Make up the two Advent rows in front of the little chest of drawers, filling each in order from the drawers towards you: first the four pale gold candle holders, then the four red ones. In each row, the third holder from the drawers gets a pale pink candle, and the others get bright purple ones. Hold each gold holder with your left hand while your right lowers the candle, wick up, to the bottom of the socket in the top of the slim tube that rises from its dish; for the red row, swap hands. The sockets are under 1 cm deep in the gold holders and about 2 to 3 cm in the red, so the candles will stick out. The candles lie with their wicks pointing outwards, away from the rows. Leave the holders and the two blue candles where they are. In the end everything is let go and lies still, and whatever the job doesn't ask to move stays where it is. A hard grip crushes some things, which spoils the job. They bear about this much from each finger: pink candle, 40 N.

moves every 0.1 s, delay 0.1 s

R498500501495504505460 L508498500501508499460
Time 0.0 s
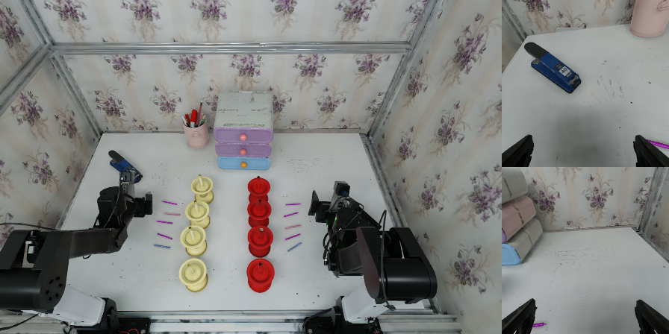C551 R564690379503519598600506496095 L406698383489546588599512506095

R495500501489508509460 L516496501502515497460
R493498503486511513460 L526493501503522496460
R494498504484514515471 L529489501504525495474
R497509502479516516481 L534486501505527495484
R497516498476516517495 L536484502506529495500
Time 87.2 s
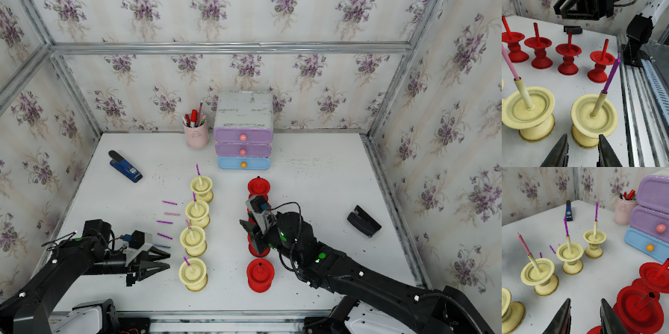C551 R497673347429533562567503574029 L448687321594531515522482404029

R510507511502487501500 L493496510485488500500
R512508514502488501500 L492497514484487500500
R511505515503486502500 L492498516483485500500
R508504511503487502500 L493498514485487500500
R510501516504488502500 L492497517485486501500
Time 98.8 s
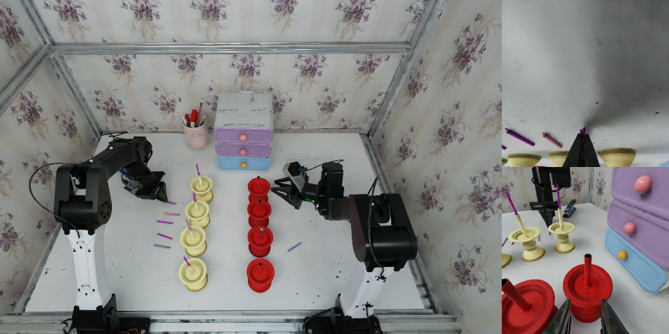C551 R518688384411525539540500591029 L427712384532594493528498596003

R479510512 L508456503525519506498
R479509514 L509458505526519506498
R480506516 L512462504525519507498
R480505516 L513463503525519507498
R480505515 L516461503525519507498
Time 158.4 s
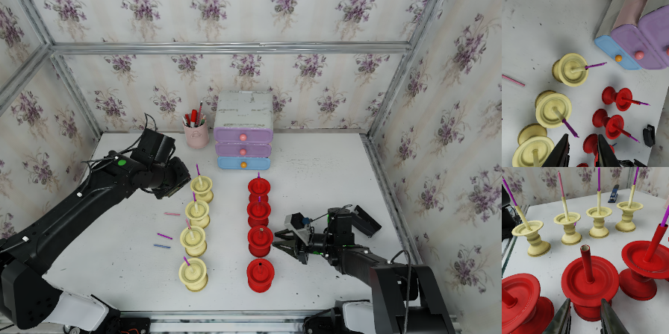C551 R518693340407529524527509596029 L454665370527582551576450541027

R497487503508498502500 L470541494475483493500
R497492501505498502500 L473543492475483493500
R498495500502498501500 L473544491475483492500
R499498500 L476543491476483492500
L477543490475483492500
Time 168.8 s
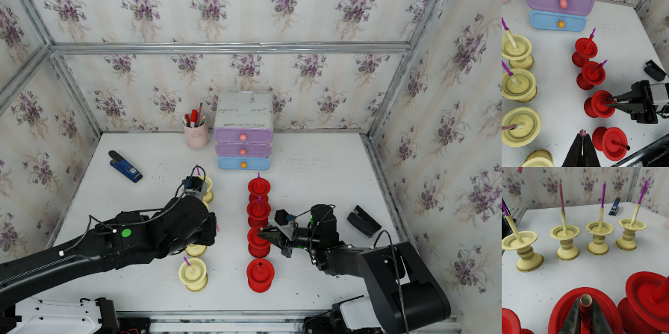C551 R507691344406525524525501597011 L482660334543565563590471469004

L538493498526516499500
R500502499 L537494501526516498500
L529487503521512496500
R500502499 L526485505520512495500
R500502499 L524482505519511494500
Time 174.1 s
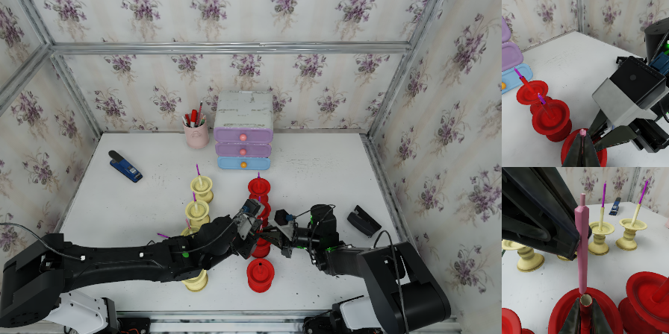C551 R507691344406525524525501597011 L508672342566538565570500429004

hold
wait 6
L500502500
L500503500
L501504500499500501500
L501505500
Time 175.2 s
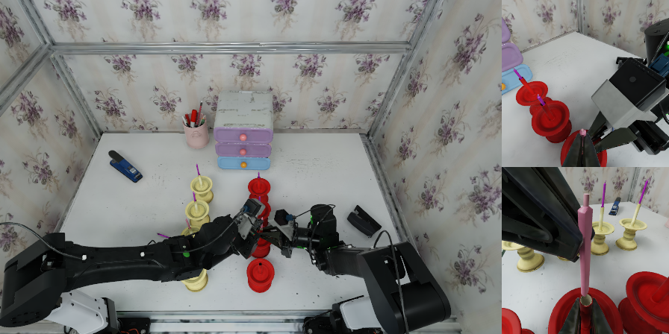C551 R507691344406525524525501597011 L509672343566538565570500429004

L500506500
L500505500
L500505500499500501500
L500506500
L500507500
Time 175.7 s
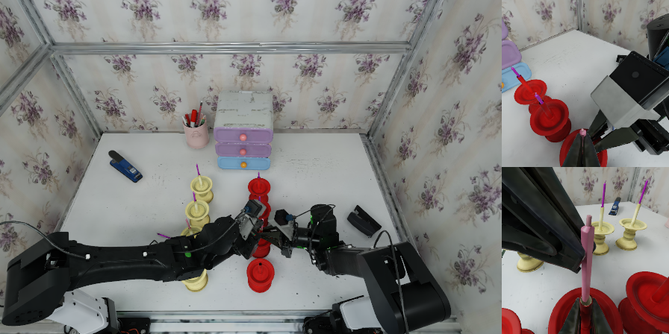C551 R507691344406525524525501597011 L509674343565539565570501429004

L500506500499500502500
L500506500
L500506499
L499507499
L498508498500500500500
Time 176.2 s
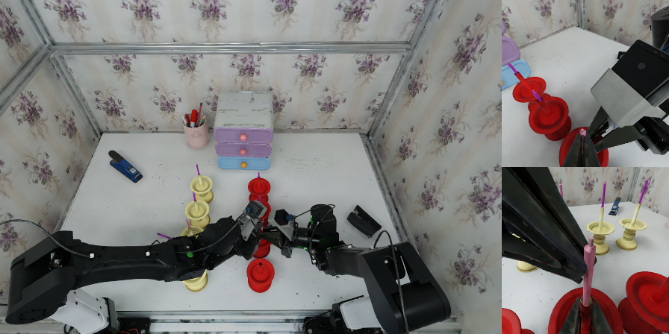C551 R507691344406525524525501597011 L509676343565540565570502429004

L498510498501500499500
L497512497
L497514497501500498500
L496514496
L496514496
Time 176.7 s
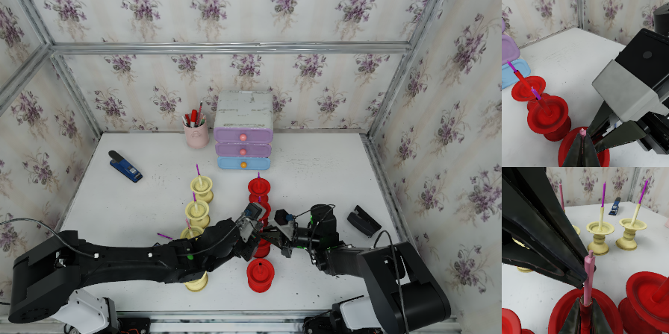C551 R507691344406525524525501597011 L509678343565538565570501429004

L497513497
L498514497
L497515497
L497516496
L497516496
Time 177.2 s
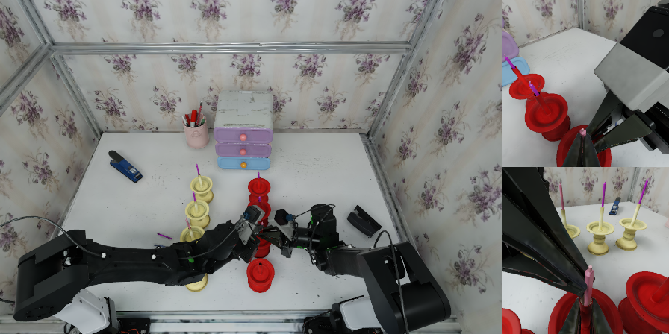C551 R507691344406525524525501597011 L509680343566537566570501429004

L497516496
L500500500500500500500
hold
hold
hold
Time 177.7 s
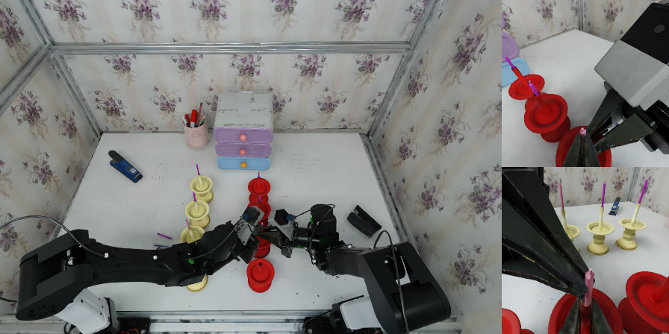C551 R507691344406525524525501597011 L509681343566536566571500429004

L500501500500500500520
L500501500500500500520
L500501499500500500512
hold
hold
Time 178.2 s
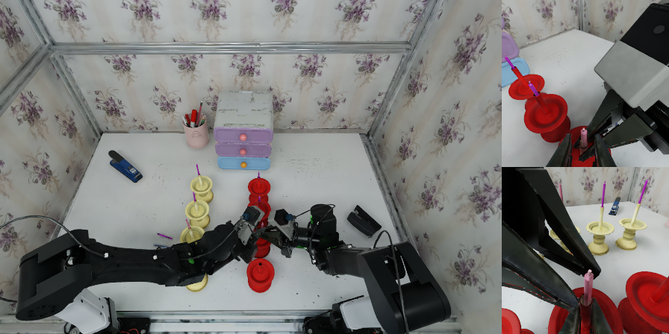C551 R507691344406525524525501597011 L509681343566536566571500429022

hold
R500499499 L496499496
R500497499 L493498492
R500495500501500500519 L486495486
R500492500501500500519 L478491480
R503487501503500501513 L477482482494494499505
R506479502506500502500 L480477487488488498505
R512477503508500502500 L481475494482484497500
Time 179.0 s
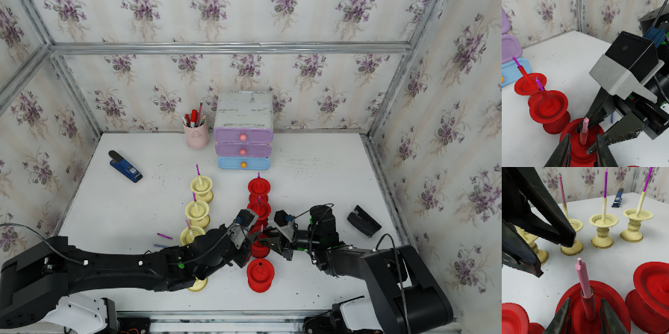C551 R507693342407529522526508596029 L505676339566536566571498430025

R517477501508499503500 L479475496479481497500
R520480500508498503500 L471478497478480498500
R520482497508497503500 L465481496477480499500
R517484496509496503500 L457486498477480500500
R514486496509495503500 L453489499476480500500
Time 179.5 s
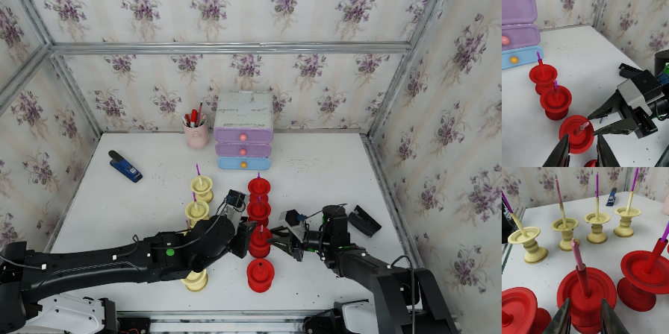C551 R515691341408529526529509595029 L501662338557547568582478447026

R515486489509491503500 L447494501476480500500
R518486483510488502500 L445497502476480500500
R514486470510486503500 L444502501476481499500
R507490457509484503500 L444505500476482498500
R497495447506484504500 L444510500476483498500
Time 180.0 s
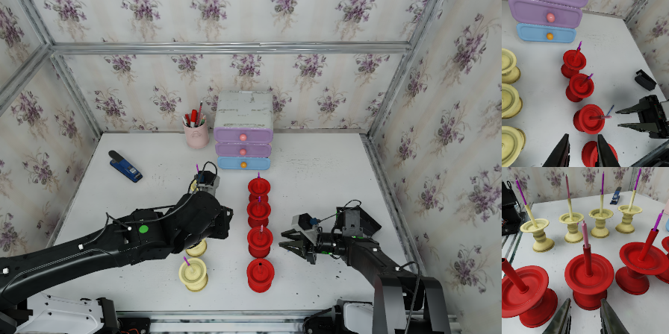C551 R523691335407530518521505598029 L483657342541564565591463479027

R493495447506485504500 L446512500476484497500
R493491465507490505500 L463510495482489498500
R487492472506491505500 L466511494482490497500
R480493476505490505500 L464512496482489497500
R483492484505492505500 L469509497486491497500
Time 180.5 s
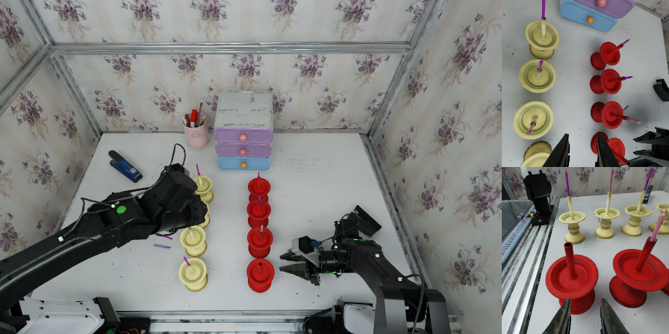C551 R520692320405531506507505600029 L469661345533576556591458503027

R491491497505497505500 L468511497485490496500
R497491506504501505500 L468513496483489495500
R498492506504501504500 L473512496486491496500
R499492505504500504500 L471517496485490497500
R499491505505500504500 L471521496483490497500
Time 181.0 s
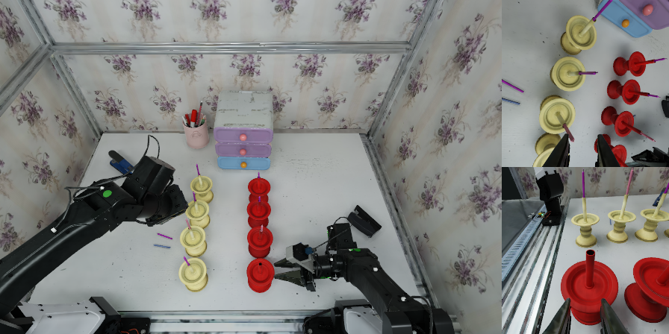C551 R517692317405530502503504600029 L456665349528583547586456526027

R499492504504500504500 L476520495485492498500
R498493503504499503500 L474527495482490498500
R499495501503499502500 L474532494480490497500
R500497500 L478529493483491498500
R500499501 L477533492481490498500
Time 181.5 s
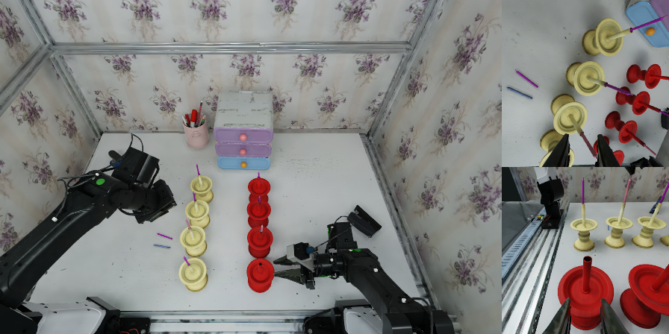C551 R517690318404527502502501600029 L446670353526588539579457544027

L479535491479490497500
L475541494476486496500
L474546493475485496500
L479546490475485495500
L482543488475485494500
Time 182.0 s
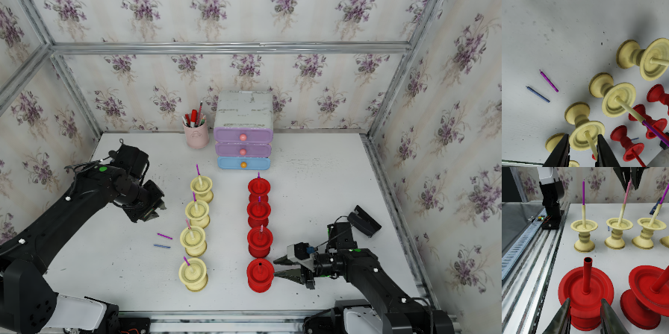C551 R517690318404527502502501600029 L436682356525594523568466565027

L486542488475484494500
L489540487476484494500
L494530485481488496500
L497526485482489496500
L498522486483489496500
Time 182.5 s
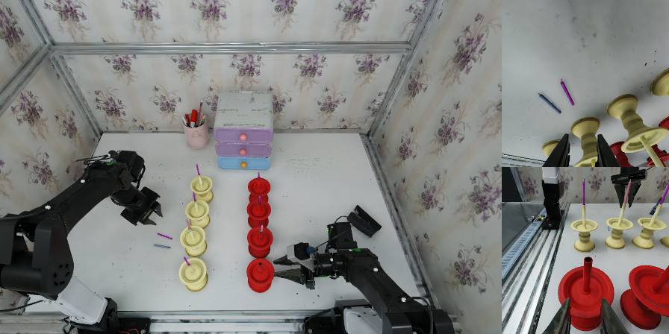C551 R517690318404527502502501600029 L431696357528596505553480582027

L497523486483489497500
L497518487485491498500
L499514487487492498500
L499512487488492498500
L500511488488492498500
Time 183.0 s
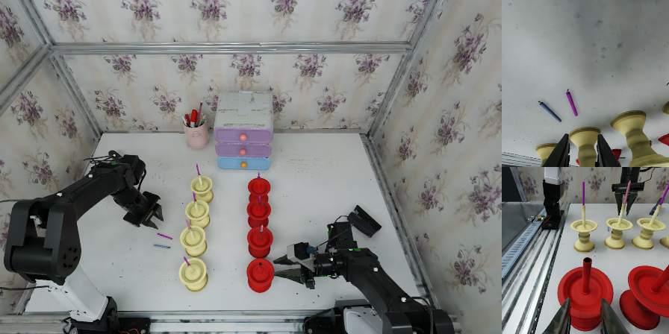C551 R517690318404527502502500600029 L430703357530595497544489589027

L500511488488492498500
L500510488488493498500
L499509488488493498500
L499507489490494498500
L500503489492495499500
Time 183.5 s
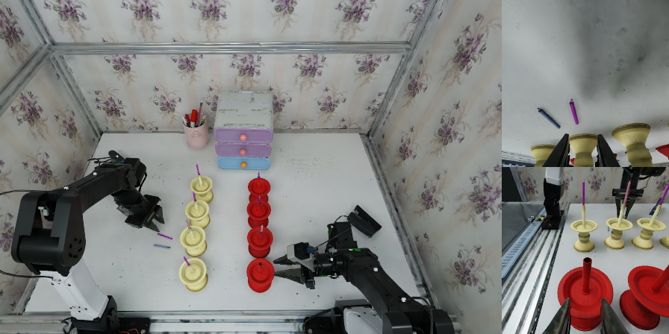C551 R517690318404527502502500600029 L430707356533594492538495592027

L500501488493497499500
L500500488493497499500
L500500488493498499500
L500501487493498500500
L500501488493498500500
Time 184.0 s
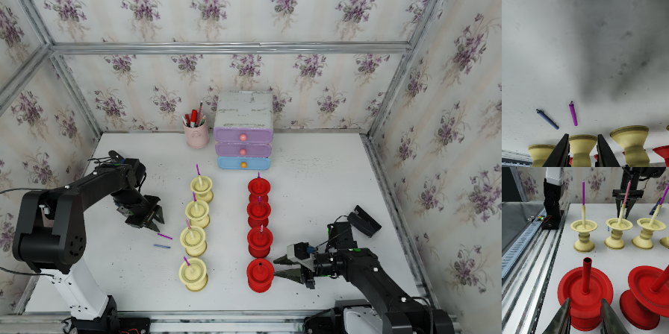C551 R517690318404527502502500600029 L430708356534594491536496593027

L500500490495499500500
L500500492496500500500
L500500495
L500501497
hold
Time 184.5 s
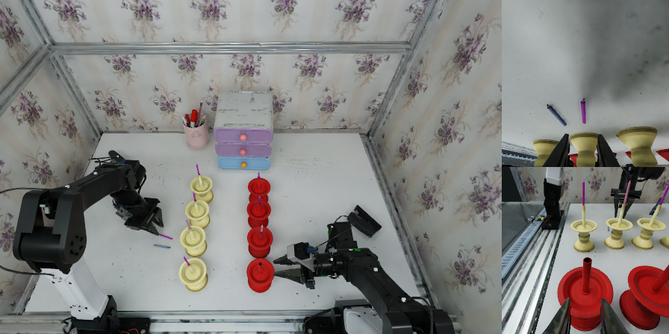C551 R517690318404527502502500600029 L430708354534593486534501594027

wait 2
L500503500
L499506500
L499508500501500501500
L499510500
L498511500
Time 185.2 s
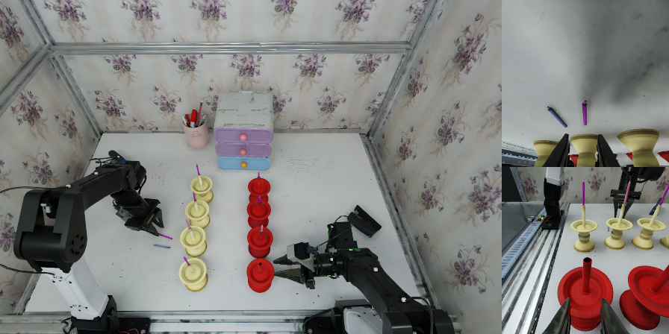C551 R517690318404527502502500600029 L430709353534593486534502594027

L498512501
L498512501
L498513501
L498510502
L498510502
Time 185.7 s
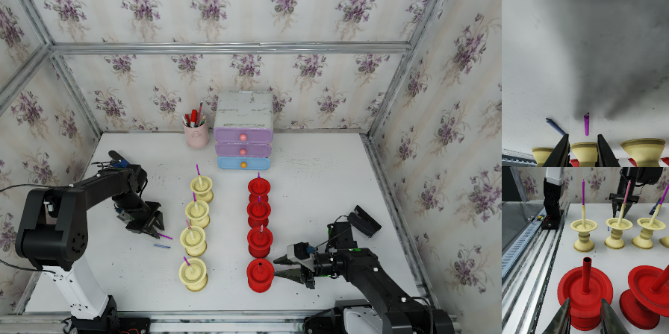C551 R517690318404527502502500600029 L430712353534593485534502594027

L498509502
L498510501
L498511501
L498511501
L498511501
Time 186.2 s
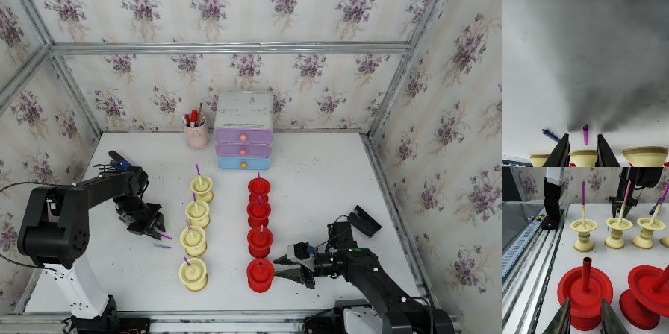C551 R517690318404527502502500600029 L430715353534593486534502594027

L498510501
L500500500500500500500
hold
L500499500
hold
L500499500500500500473
L500499500500500500473
L500500501501500500490
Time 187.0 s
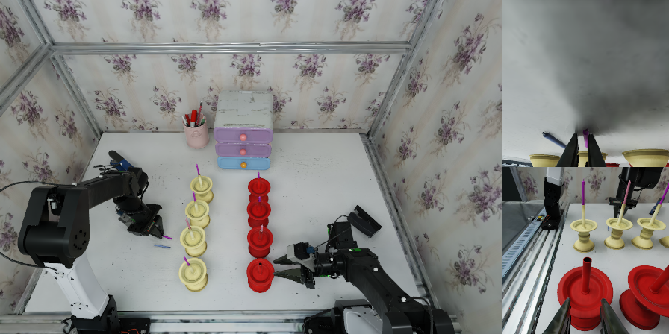C551 R517690318404527502502500600029 L430715352534593485534502594003

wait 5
L499494501
L500488501
R496500500 L500476501507505502498
R493501500 L500464501513510504498
R489502499 L501454500519515505498
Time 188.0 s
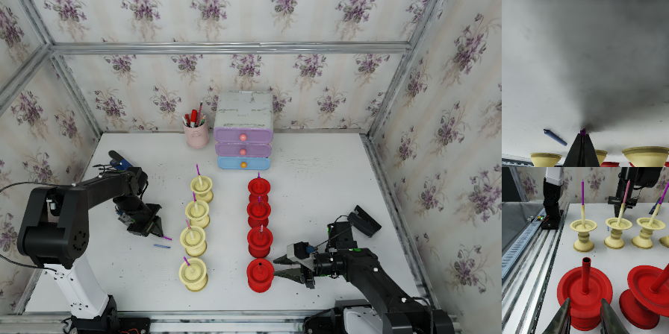C551 R516690318404527502502500600029 L430713353534593487535500594003

R487506498 L503451498521518507498
R486507500497502500500 L505453493520519508498
R485505503497503500500 L505455490519519508498
R490502505499503500500 L502469491513514506498
R490500505500503501500 L503468491513514507498
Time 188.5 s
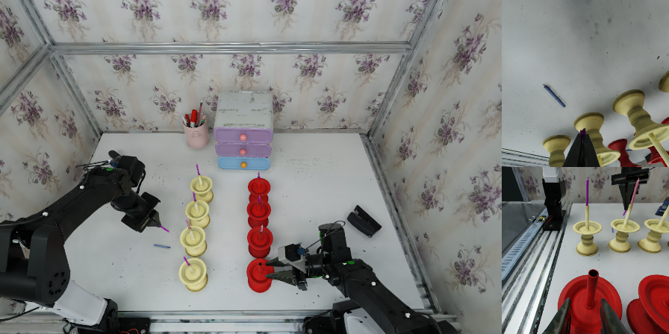C551 R511691317404527500500501600029 L432695352529596506552479582003

R490501505500503501500 L507467490514514507498
R491503501 L507469492514513506498
R492503502 L509463491516513506498
R492502502 L510461490517513506498
R493502501 L509467492515511506498
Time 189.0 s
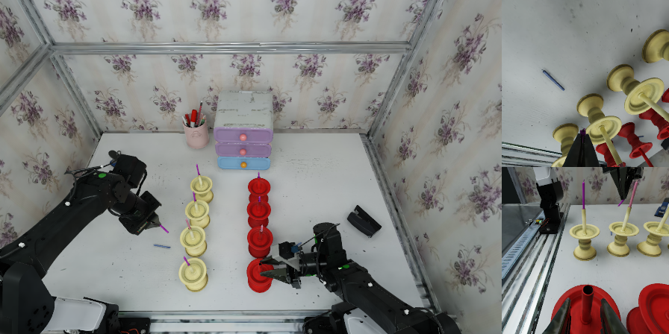C551 R508691318404527501501502600029 L436685347525595516566471570003

R496503500 L512465490517512506498
R499503501 L514464489518512506498
R500504500 L512467490516511506498
R500505498 L515465489518510505498
R500505498 L516465488518510506498
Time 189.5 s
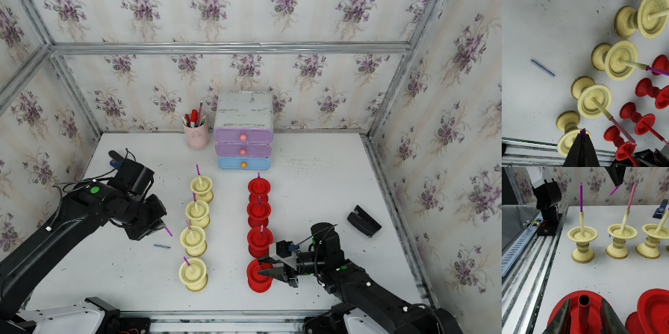C551 R506690319404526502502501600029 L443674341525593528578464551003

R500504498 L514469489517508505498
L516468488518508504498
L518468487519507504498
L516471489518506504498
L519470489519506503498
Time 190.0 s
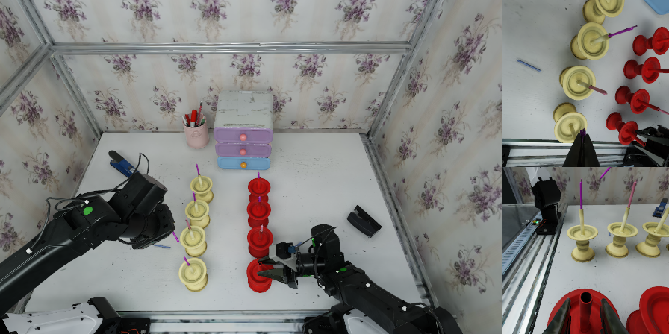C551 R506691319404526503503501600029 L453665332526588539588461529003

L519470489520506503498
L518472490519505503498
R500500499500500500478 L520472489520505502498
R500500499500500500478 L522474489521505502498
R500500500500500500489 L520478492519504502498
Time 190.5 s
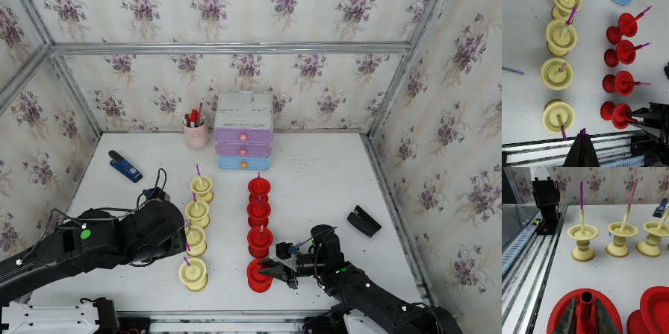C551 R506691318404526503503502600015 L463658323529581550592462507003

L524480492519504501498
L527480492520505501498
L525480493519505500498
R500500500501500500505 L530482492520506499498
L532484492521507498498
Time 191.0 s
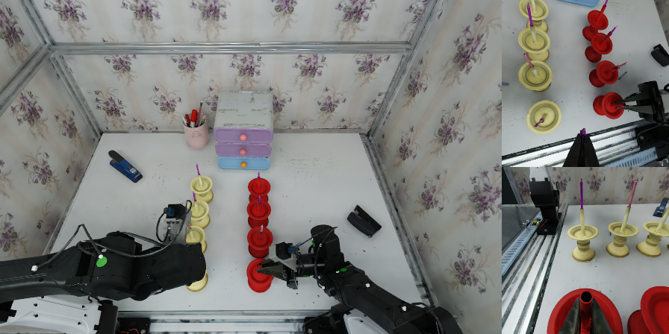C551 R506691318404526502503502600011 L474656314533573560594470484003

L529485494519505497498
L533491493520508498498
R500501500 L534496493521509499498
L528498496518508500498
L531504496520510501498
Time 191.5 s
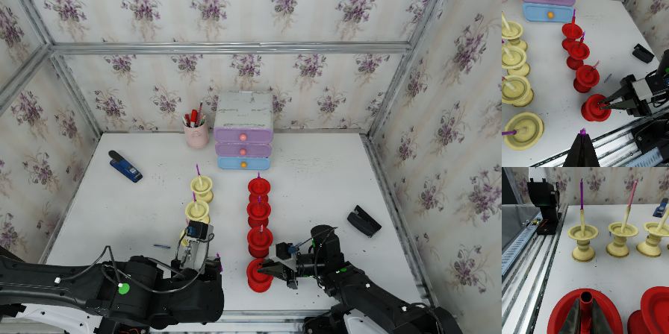C551 R506691318404526503503501600011 L485657309540562567592475468003

L532506499521511500498
L526504500518509500498
L525505501518510499498
L523502503517509498498
L520504504517509498498
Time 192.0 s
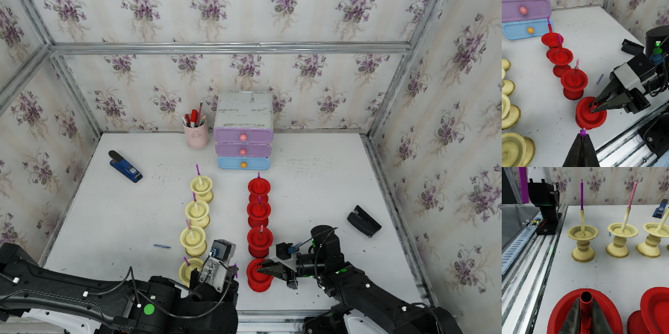C551 R506691318403526503503501600011 L493664307547553571587487452003

L518497503514507497498
L516494504513506496498
L513494505512506496498
L510497505511505497498
L509496505510504497498
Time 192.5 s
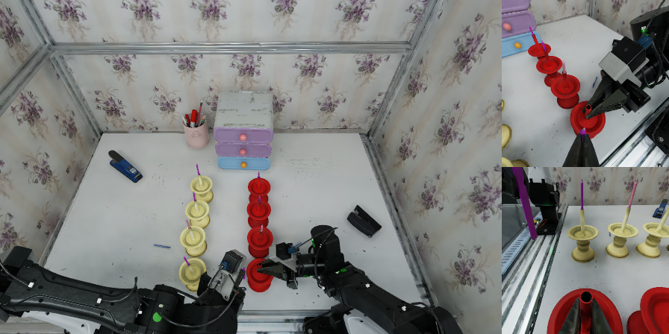C551 R506691318403526503503501600011 L497670308554545571581496441003

L509493506509503496498
L508494506508503496498
L507496506508503497498
L506495504506503497498
L506493503505502496498
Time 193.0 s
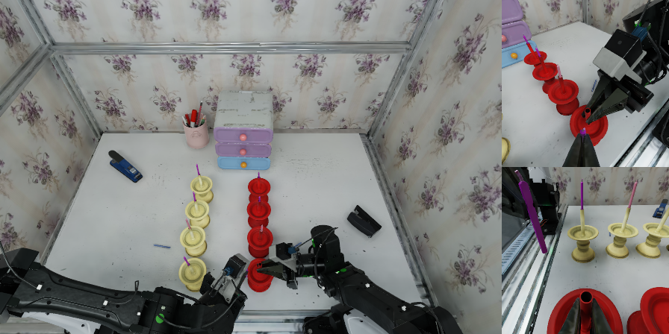C551 R506691318403526503503501600011 L499672309557539572578502437003

L506491502503501496498
L504492501502500496498
L503493501501500497498
L503493502501500497498
L502494501
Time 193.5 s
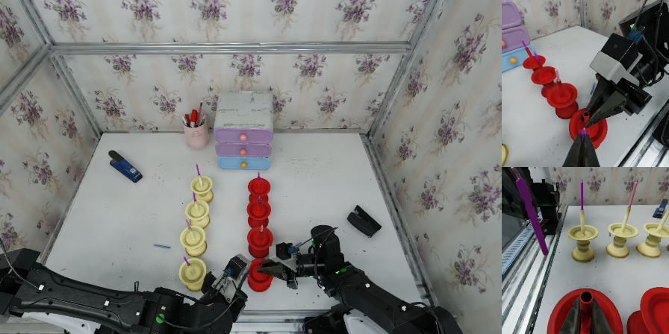C551 R506691318403526503503501600011 L500672309559537572577502436003

L502495501
L501497500
hold
hold
hold
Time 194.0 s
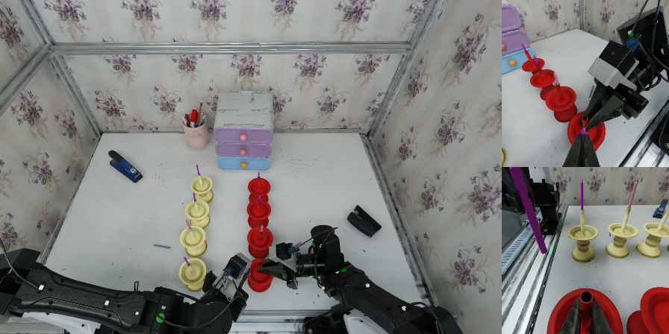C551 R506691318403526503503501600011 L500670309560536572577501436003

hold
L503499505
R500500499 L506498509
R500499500 L510498513
R500500499 L514497512
L515495507
L515494505500502498498
L515495505499502497498
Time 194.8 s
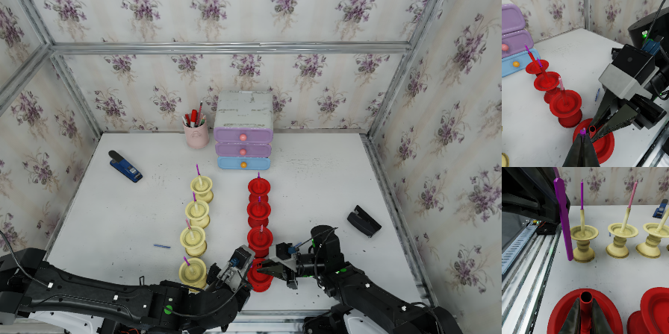C551 R506691318403526503503501600011 L502671314557536574578503438003

L514496506499502498498
L513496505499502498498
L512497503499502498498
L511499501499502498498
L510501502499502498498
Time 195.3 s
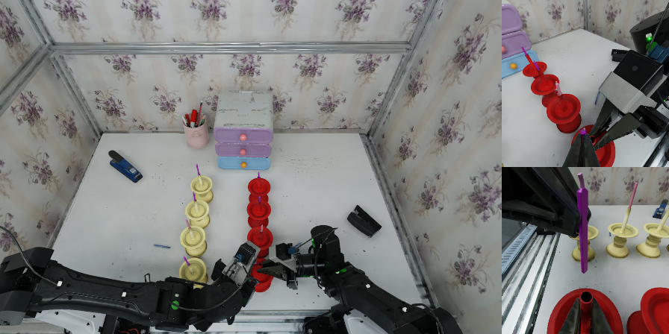C551 R506691318403526503503500600011 L504672317557536574578503438003

L509501501499502498498
L508499500500502498498
L506499499
L505500499
L504501499
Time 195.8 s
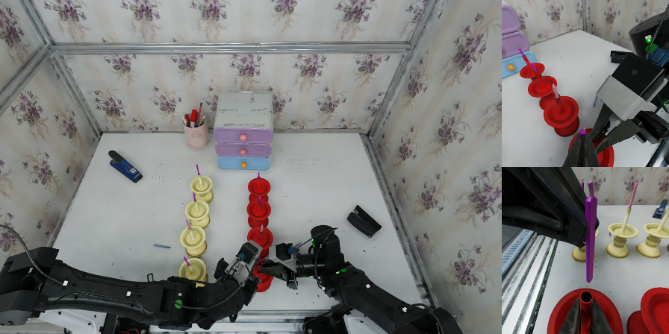C551 R506691318403526503503500600011 L506672318558535573578502437003

L504502499
L503502499
L502501499
hold
hold
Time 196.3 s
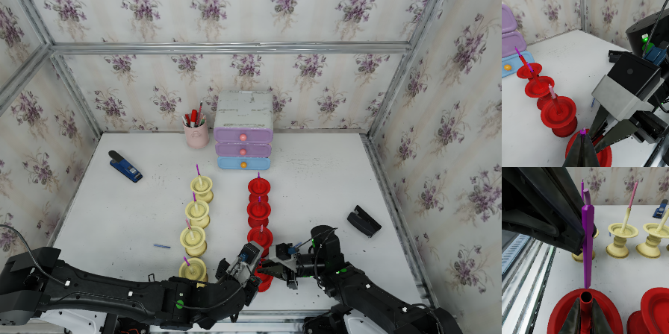C551 R506691318403526503503500600011 L507673317559535572577502436003

hold
L500499500499499498498
L499500500498499497498
L499500500498499497498
L499500500498499498498
L499502500
L499504500
L499505500499499501498
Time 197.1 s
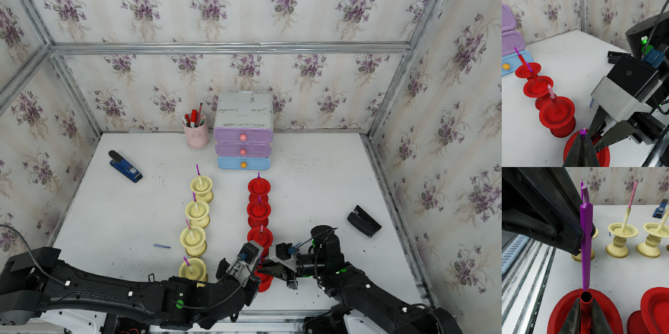C551 R506691318404526503503501600011 L507673317560535572577500436003

L500507499
L500508499
L499507500499500502498
L499506499
L499506499500500502498
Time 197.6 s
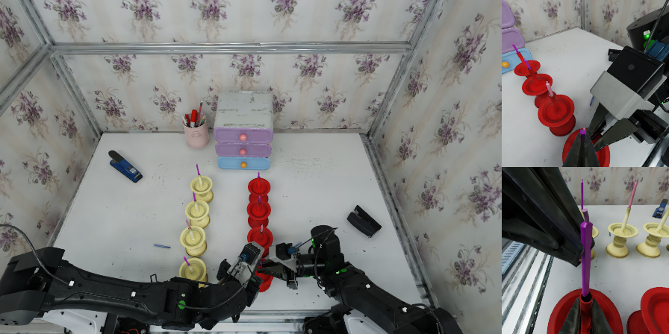C551 R506691318404526503503501600011 L507674317559536572577500437003

L499508499
L499509499500500503498
L499509499
L499509499500500503498
L499511499500500504498
